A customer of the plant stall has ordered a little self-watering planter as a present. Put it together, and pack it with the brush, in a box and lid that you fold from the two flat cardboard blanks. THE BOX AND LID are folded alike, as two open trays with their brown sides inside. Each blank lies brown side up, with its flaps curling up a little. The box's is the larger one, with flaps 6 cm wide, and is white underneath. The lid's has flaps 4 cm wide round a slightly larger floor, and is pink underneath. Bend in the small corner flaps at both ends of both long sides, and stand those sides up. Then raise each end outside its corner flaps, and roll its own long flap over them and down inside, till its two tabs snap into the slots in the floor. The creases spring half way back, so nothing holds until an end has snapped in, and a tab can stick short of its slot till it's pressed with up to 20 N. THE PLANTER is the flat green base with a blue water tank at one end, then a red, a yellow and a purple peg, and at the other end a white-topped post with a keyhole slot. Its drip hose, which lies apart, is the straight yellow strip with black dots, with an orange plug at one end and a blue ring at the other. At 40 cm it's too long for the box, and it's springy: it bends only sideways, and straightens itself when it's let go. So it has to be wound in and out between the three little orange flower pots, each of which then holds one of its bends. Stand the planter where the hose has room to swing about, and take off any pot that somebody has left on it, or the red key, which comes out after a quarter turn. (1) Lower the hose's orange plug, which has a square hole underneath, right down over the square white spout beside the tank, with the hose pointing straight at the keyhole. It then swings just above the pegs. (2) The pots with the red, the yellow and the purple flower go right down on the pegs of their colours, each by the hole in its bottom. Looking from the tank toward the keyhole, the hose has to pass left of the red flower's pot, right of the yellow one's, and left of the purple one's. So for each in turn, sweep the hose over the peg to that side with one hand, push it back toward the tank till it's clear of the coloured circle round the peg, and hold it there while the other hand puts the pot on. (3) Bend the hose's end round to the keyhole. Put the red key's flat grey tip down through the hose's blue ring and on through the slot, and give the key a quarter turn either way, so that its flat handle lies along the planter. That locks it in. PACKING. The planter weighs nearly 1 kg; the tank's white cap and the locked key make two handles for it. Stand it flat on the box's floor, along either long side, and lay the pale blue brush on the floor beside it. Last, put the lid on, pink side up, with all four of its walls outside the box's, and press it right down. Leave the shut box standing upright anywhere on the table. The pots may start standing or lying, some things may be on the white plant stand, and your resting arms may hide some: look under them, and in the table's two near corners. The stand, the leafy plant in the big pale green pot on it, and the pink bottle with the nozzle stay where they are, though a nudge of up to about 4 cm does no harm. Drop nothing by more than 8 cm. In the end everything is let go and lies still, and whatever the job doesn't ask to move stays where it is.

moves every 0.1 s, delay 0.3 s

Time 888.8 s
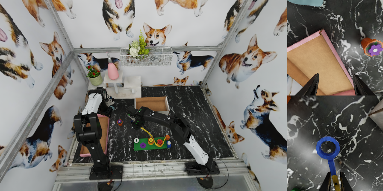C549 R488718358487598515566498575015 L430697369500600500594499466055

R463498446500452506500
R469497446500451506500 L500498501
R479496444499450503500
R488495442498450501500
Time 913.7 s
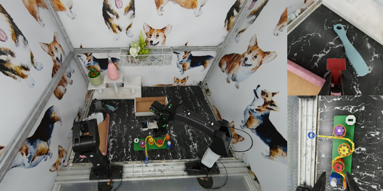C549 R520683329469592478491521597031 L419707388477572566583480551014

R513469518480544504500 L581457484520541488490
R514469518480544505500 L581456481520542488490
R514468519478543506500 L581455479520542487490
R514468520477542507500 L581456476520542487490
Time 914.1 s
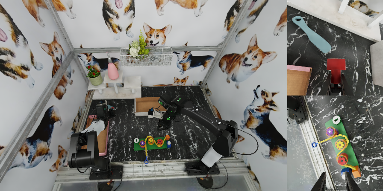C549 R525676336458588478532537587031 L440700383509562578592466516014

R514467520476541508500 L581456474520542487490
R514467519475540508500 L580456471520542487490
R514467519475540509500 L578454469521541487490
R514467519475540509500 L577453467521541486490
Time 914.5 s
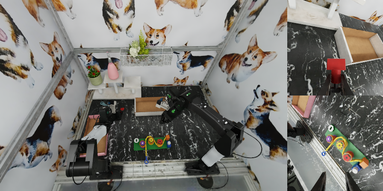C549 R530668343446582482562554557031 L461693377544549575587456478014

R511471518475540509500 L576454466521541486490
R509473518476540509500 L574456465520541486490
R496486513483529507500 L572458465519541487490
R485498511490519506500 L571454465520541486490
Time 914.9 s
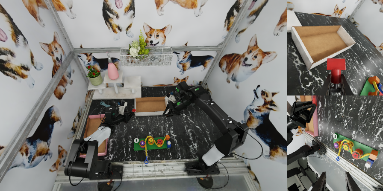C549 R535660350435575487574566514031 L484685370574533559567453443014

R485503509495510504500 L570449466521540485490
R489503506498506503500 L568449465521540484490
R495499507501504503500 L546459473516529488490
R498500506501503502500 L523467481512519491490
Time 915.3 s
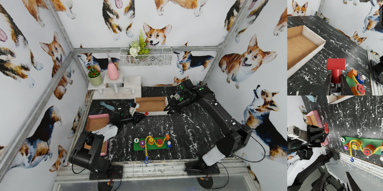C549 R535658354430571493571568482031 L506680361593519530536456418014

R499500504 L506475488508511494490
R499500504 L503479492506507495490
R499499503 L503481494505506496490
R499500503 L503482495504505496490
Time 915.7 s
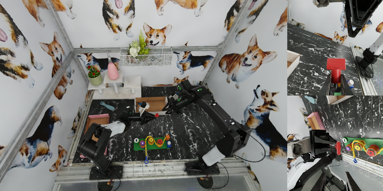C549 R533658354429570495569569479031 L521674355599509508511464407014

R499500503 L502483495504505497490
R499500503 L502483495504505497490
R499500503 L502483495504505497490
R499500503 L502483495504505497490
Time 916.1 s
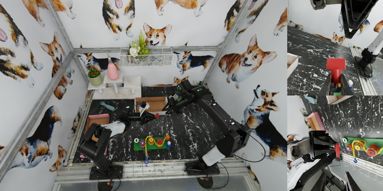C549 R533658354429570495569569478031 L521673355599508507509465407014

R499500503 L502483495504505497490
R499500503 L502483495504505497490
R499499503 L502483495504505497490
R500498502 L502485496504504497490
R500498501 L501489496503503498490
R500498500 L501492497502502498490
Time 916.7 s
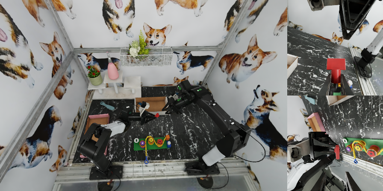C549 R533658355429570495569569478031 L521672355600507505508465407014

L500493498
L500494498
R501498499 L500495499
R501498499 L500495499
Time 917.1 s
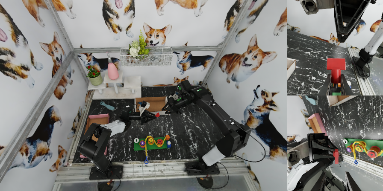C549 R533658355428570496569569478031 L521670354600506503504467406014

L500496499
L500496499
L500496500
L500496500
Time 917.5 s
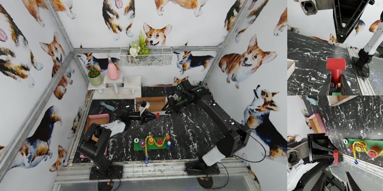C549 R533658355428569496568570479031 L521670354600505502504467406014

L500496500
L500496500
L500496500
L500496500
R495505498 L500496500
R490509497 L500497500
R487511497 L500497499
R484511499 L500497499
R485510502 L500498499
R486511504 L500498499
